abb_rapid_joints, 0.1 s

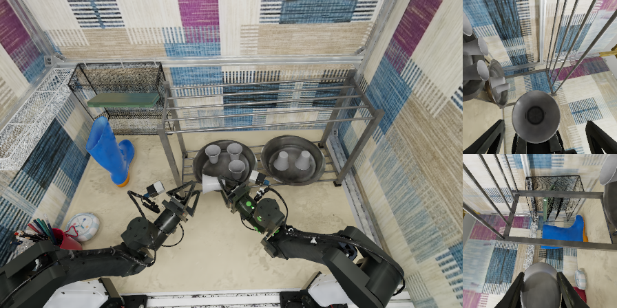R joints 42 79 24 62 -1 88, 299 -35 241, 73 67 11, 10 6 -99, 36. L joints -48 75 17 70 -10 -80, 270 50 247, 77 -60 19, -22 2 97, 87. Camera -111 -64 885, 63 0 -78, -2 -100 -1
T_ROB_R: MoveAbsJ [41.7,79.0,24.2,62.3,-0.9,88.3], vmax, fine, tool0;
T_ROB_R: g_MoveTo 36.4;
T_ROB_L: MoveAbsJ [-48.3,75.4,17.3,70.0,-9.9,-80.2], vmax, fine, tool0;
T_ROB_L: g_MoveTo 86.7;

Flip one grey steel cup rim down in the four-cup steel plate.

T_ROB_R: MoveAbsJ [41.5,76.6,27.6,50.5,3.3,77.0], vmax, fine, tool0;
T_ROB_R: g_MoveTo 29.4;
T_ROB_L: MoveAbsJ [-49.2,73.7,13.6,70.0,-10.9,-80.2], vmax, fine, tool0;
T_ROB_L: g_MoveTo 86.5;
